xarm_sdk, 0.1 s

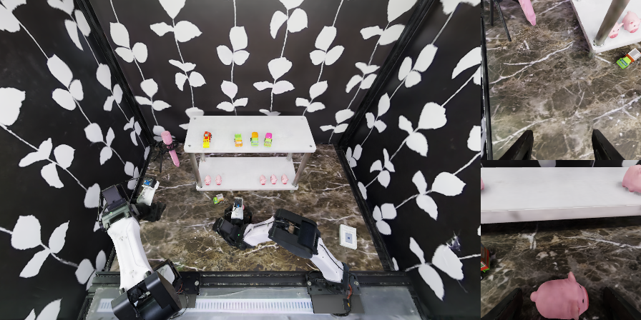R 310 54 16, 93 -9 -37, -9 -100 1, 80. L 245 379 179, 62 -16 -77, -24 -97 0, 57. Camera -110 60 906, 63 -1 -78, 0 -100 1
right.set_servo_cartesian([310.2, 54.0, 15.5, 178.7, -68.5, -4.2])
right.set_gripper_position(739)
left.set_servo_cartesian([245.2, 378.8, 178.7, 180.0, -39.8, -14.1])
left.set_gripper_position(531)

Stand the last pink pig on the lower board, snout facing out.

right.set_servo_cartesian([289.9, 48.8, 37.1, 176.5, -68.7, -2.5])
right.set_gripper_position(751)
left.set_servo_cartesian([245.4, 378.6, 178.8, 179.9, -39.9, -14.1])
left.set_gripper_position(537)
